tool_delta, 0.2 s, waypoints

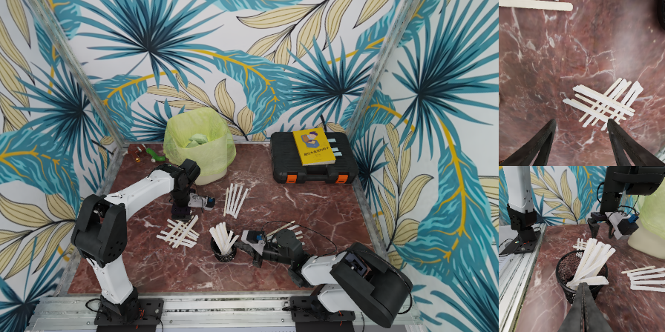R -31 772 269, -94 22 26, 26 -3 97, 0. L -231 813 411, -1 100 0, 0 0 -100, 74. Camera 877, 1 79 62, 100 -1 0

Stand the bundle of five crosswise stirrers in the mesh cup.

R486498499501494503500 L502500500498501478501
